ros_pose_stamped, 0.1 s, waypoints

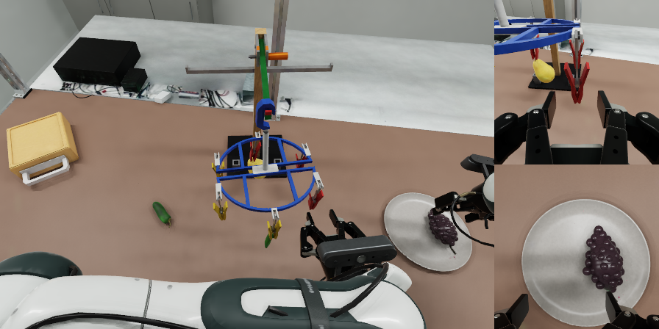R 531 -524 144, 7 11 -99, -5 -99 -11, 88. L 419 -143 269, 91 24 -34, 26 -97 0, 51. Camera 147 -15 839, 56 9 -82, 15 -99 0
right_pose: {position: {x: 0.5307, y: -0.5245, z: 0.1440}, orientation: {x: -0.998, y: 0.028, z: -0.034, w: 0.055}}
right_gripper: {position: 0.0882}
left_pose: {position: {x: 0.4187, y: -0.1425, z: 0.2687}, orientation: {x: -0.811, y: -0.107, z: -0.570, w: 0.074}}
left_gripper: {position: 0.0509}

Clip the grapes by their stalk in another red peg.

right_pose: {position: {x: 0.5402, y: -0.5693, z: 0.1246}, orientation: {x: -0.994, y: -0.050, z: -0.097, w: 0.009}}
right_gripper: {position: 0.0884}
left_pose: {position: {x: 0.4187, y: -0.1425, z: 0.2687}, orientation: {x: -0.815, y: -0.106, z: -0.565, w: 0.075}}
left_gripper: {position: 0.0513}
